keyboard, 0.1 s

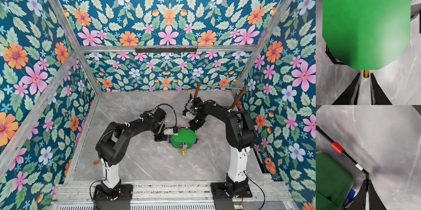R 229 851 477, -18 98 -5, 71 16 68, 6. L 44 830 398, 46 89 -3, -3 -2 -100, 20. Camera 888, -1 78 63, 100 1 0

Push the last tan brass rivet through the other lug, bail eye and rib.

R> a1 f4 s1 k2 x6 L> a4 r8 s1 x1
